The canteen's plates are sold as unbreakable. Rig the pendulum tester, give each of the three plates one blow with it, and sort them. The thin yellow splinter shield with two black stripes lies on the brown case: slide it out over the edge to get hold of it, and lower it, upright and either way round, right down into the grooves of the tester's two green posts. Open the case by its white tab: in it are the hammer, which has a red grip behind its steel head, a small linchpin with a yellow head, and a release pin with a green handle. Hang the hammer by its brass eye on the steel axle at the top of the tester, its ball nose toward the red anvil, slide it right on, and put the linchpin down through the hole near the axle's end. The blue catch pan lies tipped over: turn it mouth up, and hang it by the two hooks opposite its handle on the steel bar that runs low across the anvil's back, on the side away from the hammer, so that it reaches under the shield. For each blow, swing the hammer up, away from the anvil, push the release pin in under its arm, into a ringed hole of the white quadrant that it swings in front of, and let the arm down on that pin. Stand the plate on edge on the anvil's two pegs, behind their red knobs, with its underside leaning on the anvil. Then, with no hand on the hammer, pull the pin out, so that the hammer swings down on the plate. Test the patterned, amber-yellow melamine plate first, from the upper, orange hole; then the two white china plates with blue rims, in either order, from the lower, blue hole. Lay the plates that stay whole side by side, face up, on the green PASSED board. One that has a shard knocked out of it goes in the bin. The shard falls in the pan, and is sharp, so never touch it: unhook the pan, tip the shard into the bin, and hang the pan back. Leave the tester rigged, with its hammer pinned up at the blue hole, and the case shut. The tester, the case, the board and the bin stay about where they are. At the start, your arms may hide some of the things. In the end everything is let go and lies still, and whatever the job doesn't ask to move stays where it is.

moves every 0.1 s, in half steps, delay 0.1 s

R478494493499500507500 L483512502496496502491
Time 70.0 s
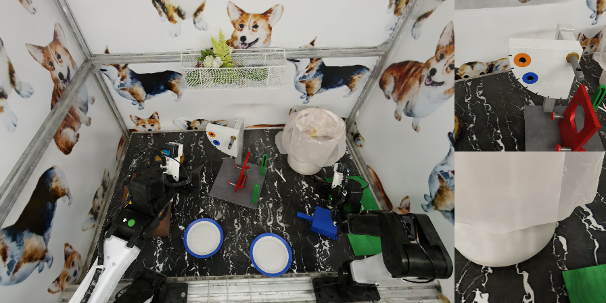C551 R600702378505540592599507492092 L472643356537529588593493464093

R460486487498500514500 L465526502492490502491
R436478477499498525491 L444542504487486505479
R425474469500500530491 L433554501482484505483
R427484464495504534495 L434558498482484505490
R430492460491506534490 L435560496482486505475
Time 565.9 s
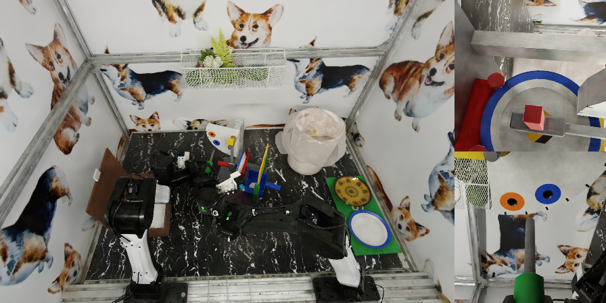C551 R485664369489504599512599498018 L486694389585516550512401510040

R488522499499488494490 L548504518509496482500
R492524497499492494490 L540502520507496483500
R495524498499494494490 L530494518509496486500
R497526499498494492490 L525486518510496488500
R497528499498496492490 L523488518508496489500
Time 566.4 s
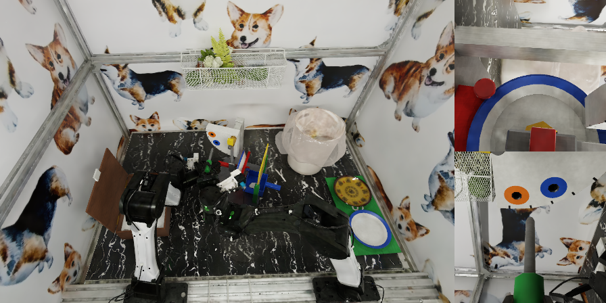C551 R483664369486503599511599499018 L493695391586507550505400506040

R497528499496496493490 L523496515506498490500
R497528499496496493490 L522502511503498492500
R497528499496496493490 L521504510501500493500
R497528499496496493490 L520502508502500495500
R497526499496496493490 L518504509
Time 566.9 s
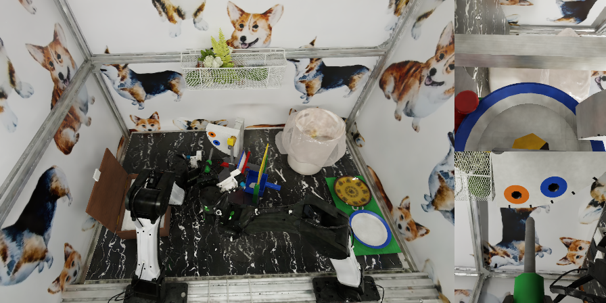C551 R483664369486503599512599499018 L496694393586502551500400503040

R497526499496496493490 L517506507
R497526499497496495490 L513508504
R499526498497496495490 L510508502
R499524498497496495490 L507510501
R500524500497496495490 L507510501
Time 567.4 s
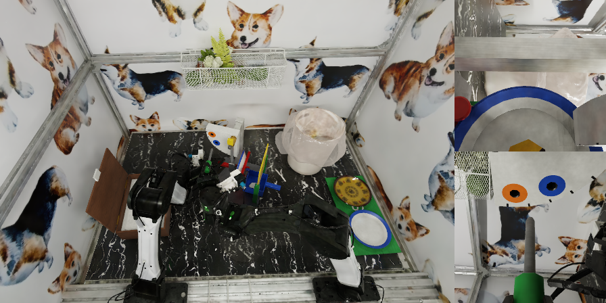C551 R483665369485504599513599498018 L497694394586501551500400502040

R498520501 L507510501
R498520501 L507510501
R500520500 L507510501
R500520500 L507508501
R500520500 L504504500
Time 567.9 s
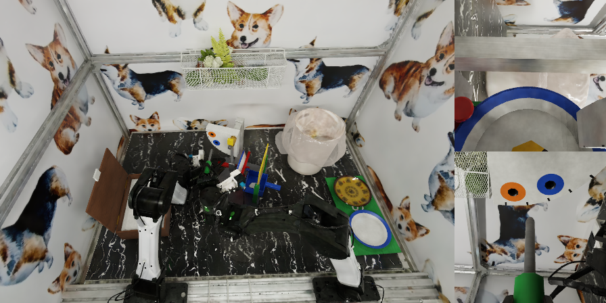C551 R483665369485504599513599498018 L498695394586501551500400503040

R500520500
R500520500
R500516500
R501510502
R499506503
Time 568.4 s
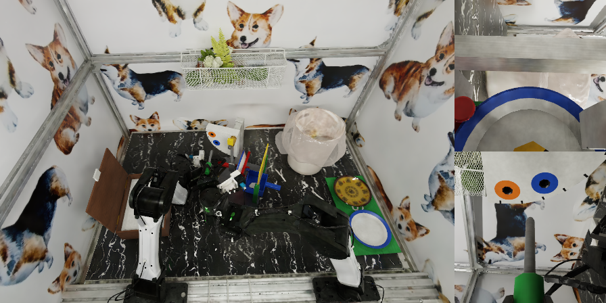C551 R483666369484505599514599498018 L498695394586501551499400503040

R501506502
R500506500
R500506500
R500506500
R500506500
R500506500
R500506500
R500504500
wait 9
L500500500500500500460
L498500501500500500460
L500500500500500500482
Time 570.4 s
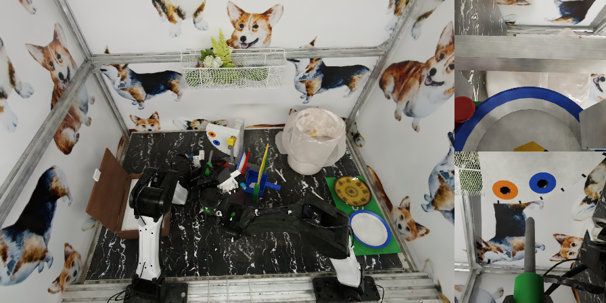C551 R483667369484505599514599497018 L498695394586500551499400502015

L497502499498500501486
L497502499498498501486
L497502499498500501486
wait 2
L490500503501498506490
L480498506503498514490
L471494509506500524490
L464492510507500530490
L460490510509500534490
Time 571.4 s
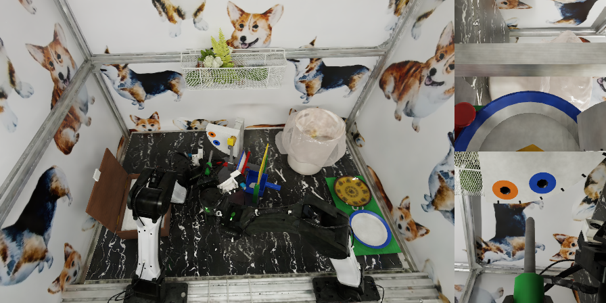C551 R483667369484505599514599497018 L496694395585505552506400499015

L460488510509500534490
L462484509509500534490
L462484509509502534490
L461482507507502535490
L462478504510502536490
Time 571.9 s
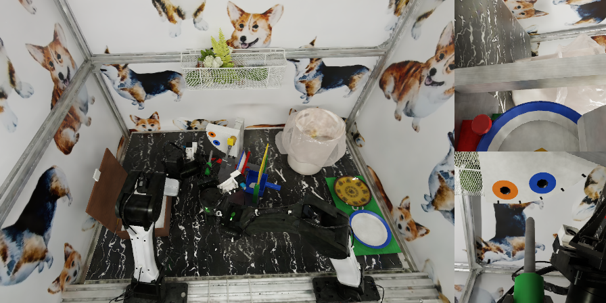C551 R483667369484505599514599497018 L490691398584517552525403493015

L462476504510500536490
L460474505510498537490
L460468505511498539490
L458464506512498541490
L458460506514498545490
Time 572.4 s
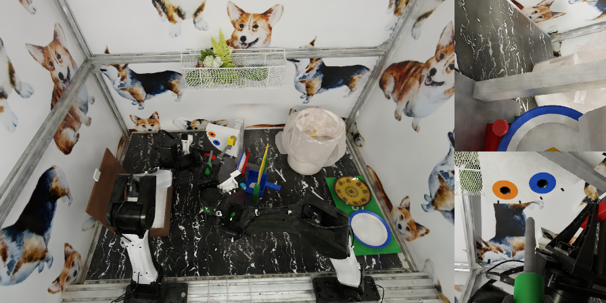C551 R483667369484505599514599497018 L483687400579530553543411487015

L458456506515496546490
L458450506517496550490
L455442505518496552490
L454436506520494555490
L455430505521494557490
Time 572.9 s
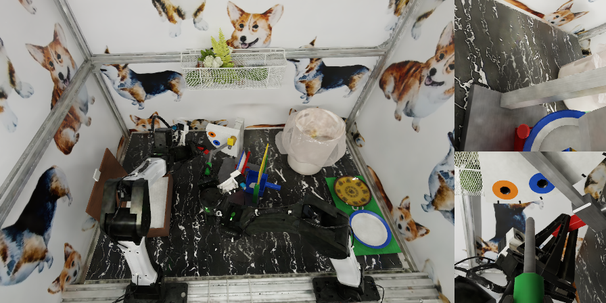C551 R483667369484505599514599497018 L477679403570545555564426479015

R496504505500504500490 L459428503521494557490
R494506510500506500490 L464428501520494555490
R489506514500508500490 L470432500519494549490
R489500517501510502490 L476436497517494545490
R492494520502512504490 L480438497518494543490
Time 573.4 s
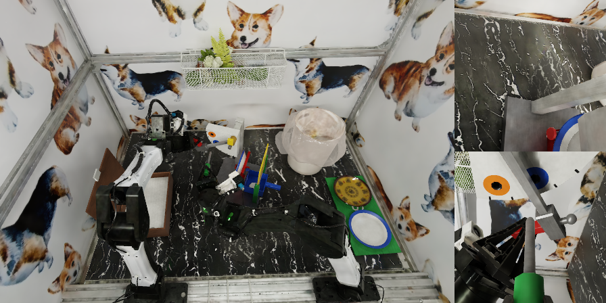C551 R481670370484506599516599497018 L472669404556557560582448474015

R496492518502514504490 L482440496517496541490
R498492514502512504490 L487450496515496533490
R498494514501512502490 L488454495515496528490
R498494514501512502490 L490458494514496527490
R498494514501512502490 L493460495513496525490
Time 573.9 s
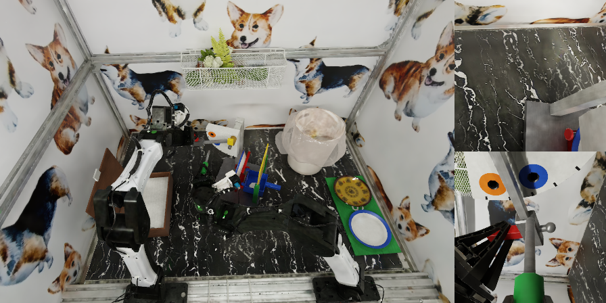C551 R479670372488505599516599496018 L471663404546562564589463472015

R499496516501512502490 L493466495510498520490
R498498517501514502490 L493474495510498515490
R500496513501512502490 L495478496508498512490
R500496513501512502490 L495480496507498510490
R501498515501512502490 L495480496507498510490
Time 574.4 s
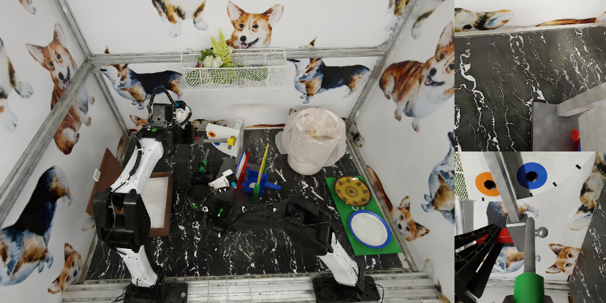C551 R478671374492506600516599496018 L471662404543563565590467472015

R500494513502510504490 L495480496507498510490
R503496510502508504490 L495480496507498510490
R505494506501508502490 L495480496507498510490
R505492504501506502490 L495482496507498510490
R503492505501506502490 L496486497505500506490
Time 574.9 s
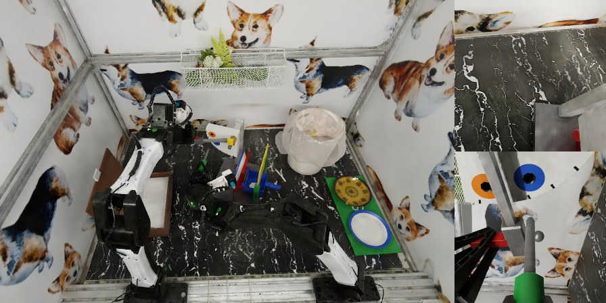C551 R478671375495505600516599496018 L470660404541563566591471472015

R503492505502506504490 L496490497
R503492505502506504490 L499494498
R503492505502506504490 L499494498
R503490505502506504490 L499494498
R503490505502506504490 L499494498
R504492503 L499494498
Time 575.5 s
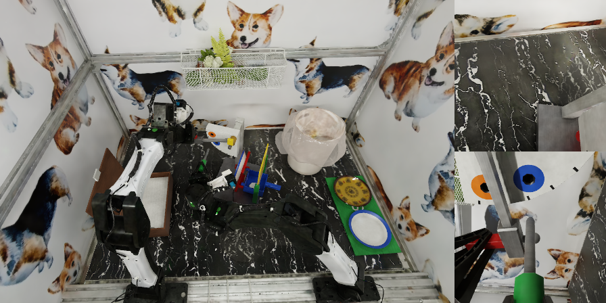C551 R478671375495505600515599496018 L470660404540563567592472472015

R504494503 L499494498
R504494503 L499496498
R502494504 L499496498
R502494504 L499496498
R502494504 L499496498
R502494504 L499496498
R502496504 L499496498
R503496501 L499496498
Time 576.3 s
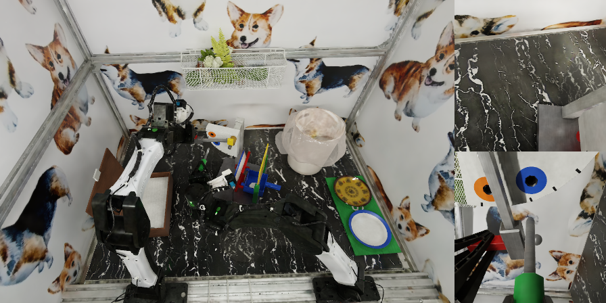C551 R478670376496505600515599496018 L470660404540563567592472472015

L499496498
L499496498
hold
hold
R504500503
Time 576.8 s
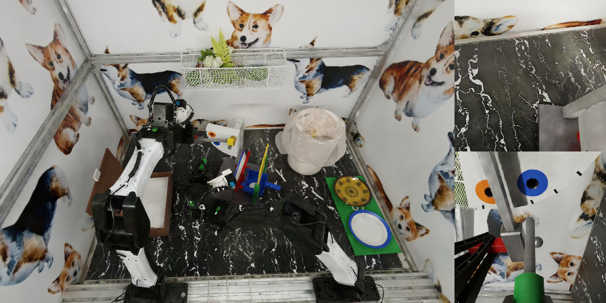C551 R478670376497505600515599496018 L470660404540563567592473471015

R505500504
R506500508
R509498509
R509498509500502500490
R508498507
R508498507
R508498507
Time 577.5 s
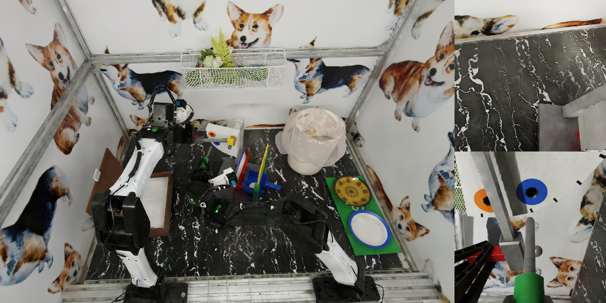C551 R480670378499505600515599496018 L470660404540563567592473471015

R508498507500502500490
R508498507
R508498507
R508498507
R509498509500502500490
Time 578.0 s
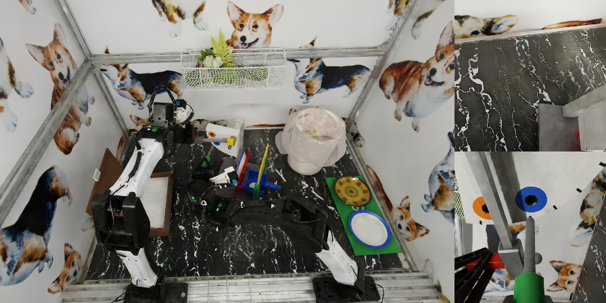C551 R481670379500505600515599495018 L470660404540563567592473471015

R508498507
R507498505
R506498503
R506498503
R507498505500500500490
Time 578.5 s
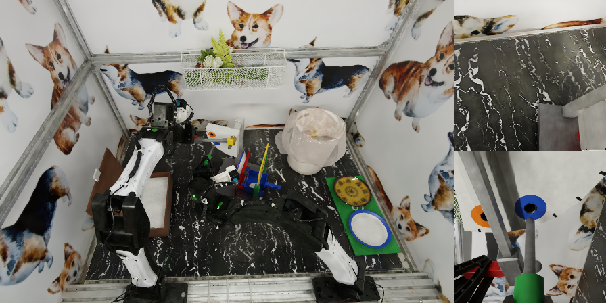C551 R482670380501505600515599495018 L470660404540563567592473471015

R507498505
R507498505
R507498505500500500490
R506498503
R506498503
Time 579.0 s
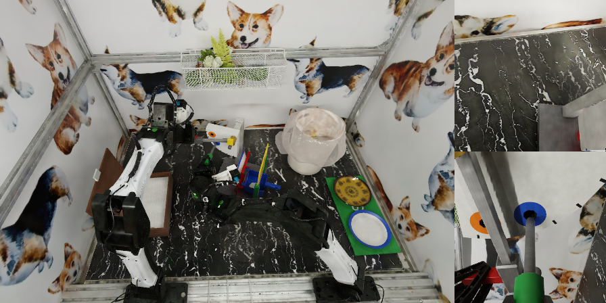C551 R483670382502505600514599495018 L470660404540563567592473471015

R505498504
R505498506
R505498506
R504498507
R503498505
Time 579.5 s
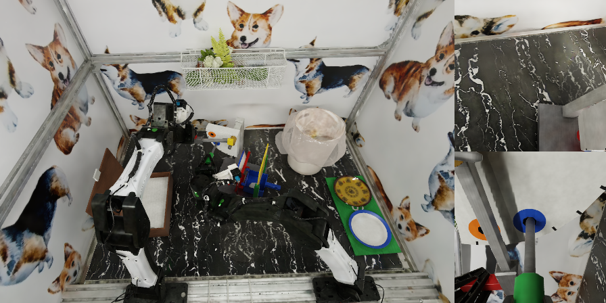C551 R484670383503505600514599495018 L470660404540563567592473471015

R502498508
R502498508
R503498510
R505498509
R505498509
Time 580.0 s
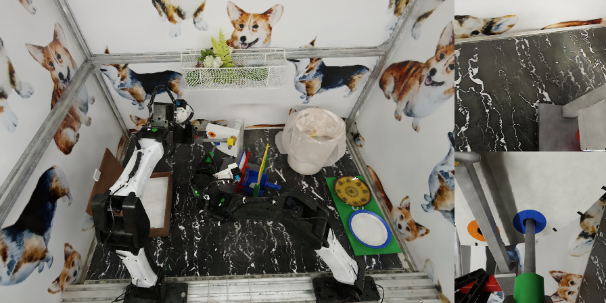C551 R484670384503505600514599495018 L470660404540563567592473471015

R504498507
R503498505
R502498504
R502498504
hold
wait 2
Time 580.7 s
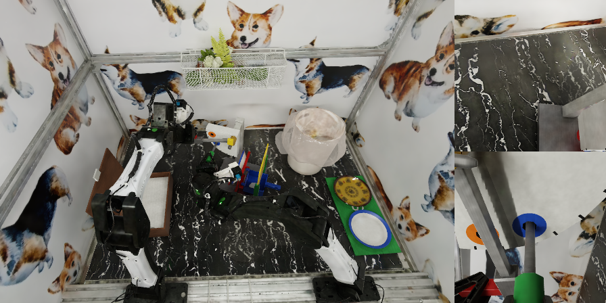C551 R485670385502505600514599495018 L470660404540563567592473471015

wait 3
R501498502
R504498507
R506498511
R506498512
R506500512
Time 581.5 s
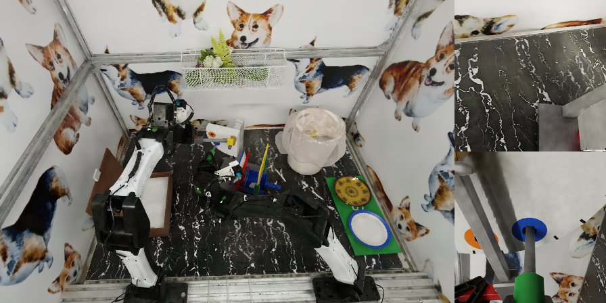C551 R485670386502505600514599495018 L470660404540563567592473471015

R506500512
R506500512
R506500512
R505500509
R504500507
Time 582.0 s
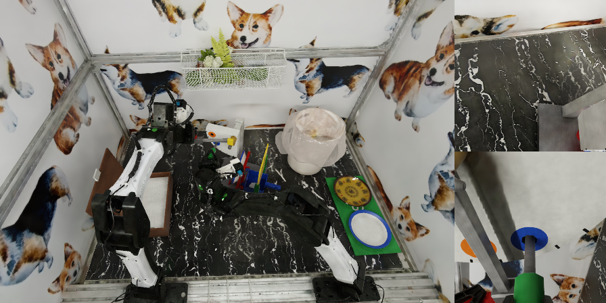C551 R486670388501505600514599495018 L470660404540563567592473471015

R502500504 L500508500499500494490
L502518499496500488490
L504528500494500480490
L506538499492500475490
L508540498490500472490
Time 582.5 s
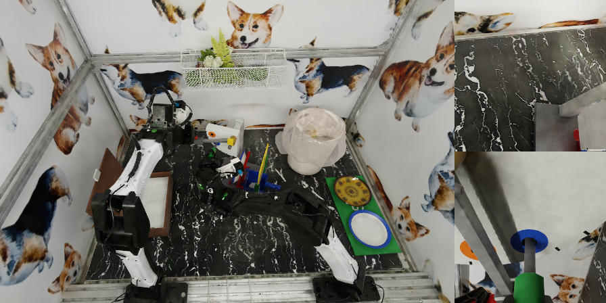C551 R486670389501505600514599495018 L470662404543562565590467472015

L509540500492500472490
L511540499492502472490
L512538501493502474490
L510528502494502480490
L508520503496502488490
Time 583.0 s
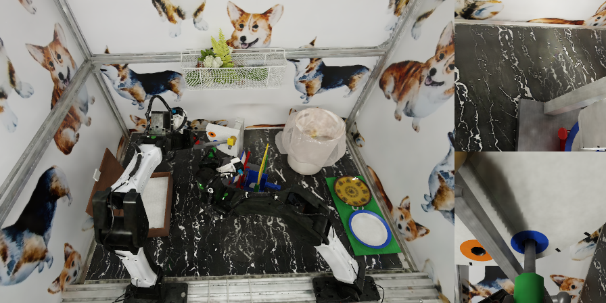C551 R486670389501505600514599495018 L471667403551559563585453475015

R500500500500502500518 L506514503498502492526
R500500500500502500518 L506514503498502492526
R500502500500502500516 L505516502498502492521
R499504498 L497528499492498497500
R496506497 L495536496489498501500
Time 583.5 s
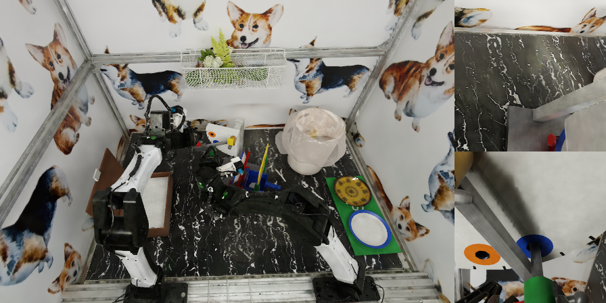C551 R487669389503504600514599495035 L473665404555554564582450472039

R496506497 L495536496489498501500
R496506497 L495536496489498501500
R496508497 L494536497489498501500
R496508497 L494536497492498502500
R496506497 L495534496492498502500
R496506497 L495536496490498503500
R496506497 L494536497490498503500
R489506479 L494536497489498501500
R484508461 L495536496490498503500
R479508441 L486528487490498503500
R469508424 L479520477490498503500
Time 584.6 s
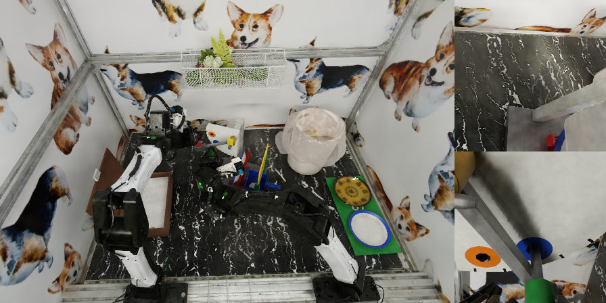C551 R487669388504504600514599495035 L473665404555554564582450472039

R467504411 L469510466490498503500
R473498408498494496500 L464506456490498503500
R498468436498488488500 L468512456488500502500
R525438462496482479500 L475528457484502504500
R535418484497482481500 L478550466479500504500
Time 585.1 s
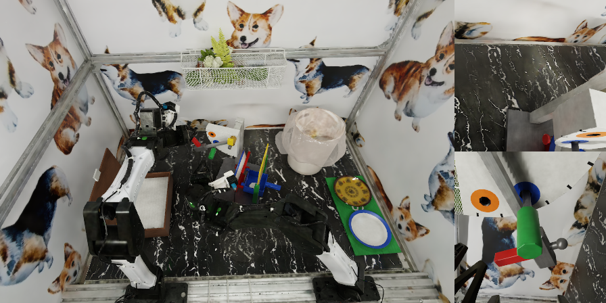C551 R482671374499506600523597494035 L468655400555549567581451469039

R538398487499476480500 L483564475478500505500
R541410488497470472500 L487566480478498505500
R533446485493472470500 L489566483478498505500
R536452479494468467500 L489564483479498504500
R540454473494464463500 L490562485479498504500
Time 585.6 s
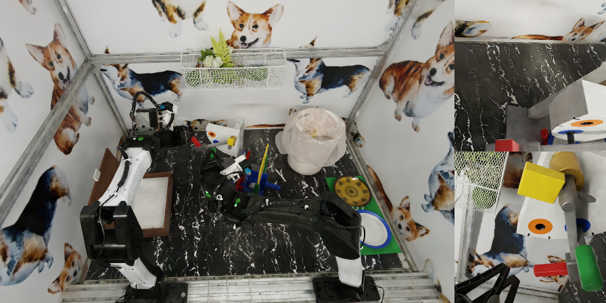C551 R490653373489508599534594496035 L467655398556550566581450469039

R534468474495470469500 L488562486479498504500
R541458470498468470500 L491570473486500507500
R546462463497464468500 L493578461492504511500
R540480464496468471500 L494576463492504511500
R546474458498466470500 L498570461502508512494
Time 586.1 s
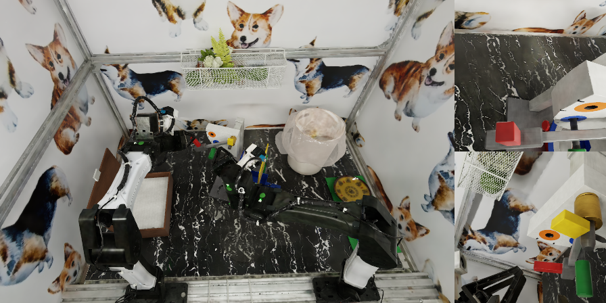C551 R500645369475513596552586501035 L468659394556552565581451468039

R548480450500462469500 L502570456509510513494
R539496457499468471500 L501570459506508511500
R541494454498468474500 L509570457509512513494
R538496451499468476500 L515570456517516516494
R547510442499464471500 L529584442520522517493
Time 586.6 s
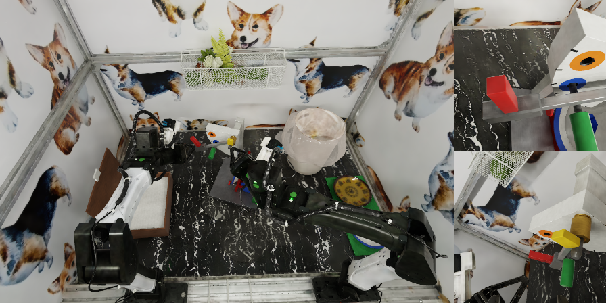C551 R509640362462518591563577511035 L469665386558547567581460458029

R553506437501464472500 L543588439524526517500
R546508440501466477500 L552578448528526515493
R537512445501468479500 L556574455529526512495
R518518461499476485500 L558566463528524510495
R505520475499482489500 L559562467528524510500
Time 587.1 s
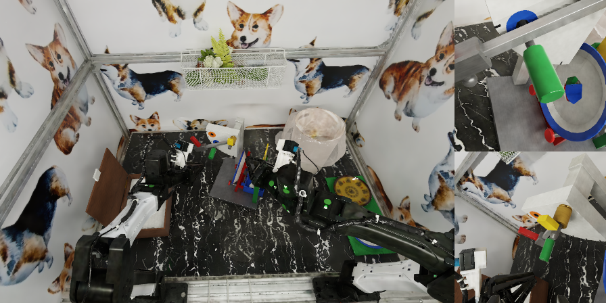C551 R519639354451523584570568522035 L479676374567539563574474438020

R496518484499488494500 L555558471525520509500
R498514488498492496500 L551558476522518509500
R499510489497494499500 L545562483518514509500
R499506489 L545568486514512509500
R499504489 L539570489510510511500
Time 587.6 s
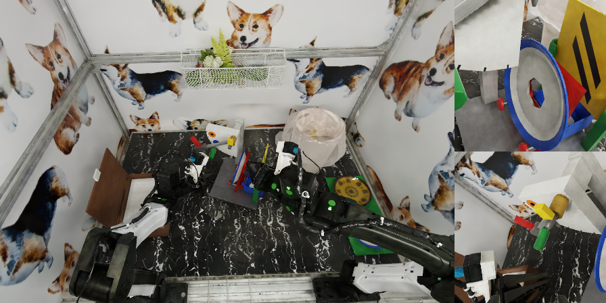C551 R519641353450526583572565524035 L492678369576528559563488424019

R500502491499494503500 L532568492508506512500
R498500492500494504500 L522566495506502511500
R498500492500496504500 L512566496501498511500
R498500492500496504500 L505566497497496511500
R498498492500496504500 L502566499495494512500
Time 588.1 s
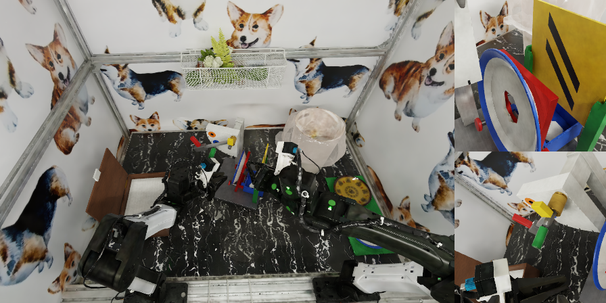C551 R519641353450526582572565524035 L499680368580522555557497418019

R498500492500496504500 L504570498493494513500
R498498492500496504500 L503574496493494513500
R500500491500496504500 L503576496491494514500
R500498491500496504500 L500576496490494512500
R498500492500496504500 L495572496489494513500
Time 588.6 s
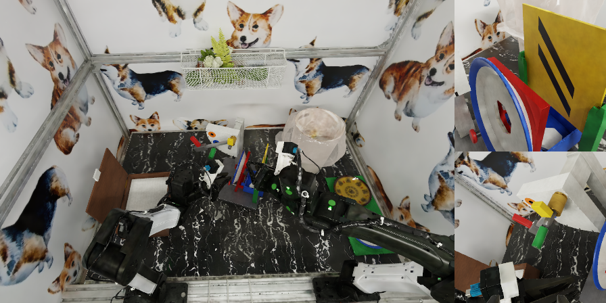C551 R519641353450526582572565524035 L503681368581519555555502417019

R498498492500496504500 L489570497486492512500
R498498492500496504500 L487568498486492512500
R500498491500496504500 L487570496483492511500
R498498492500496504500 L487570496483492511500
R498498492500496504500 L487570496483492511500
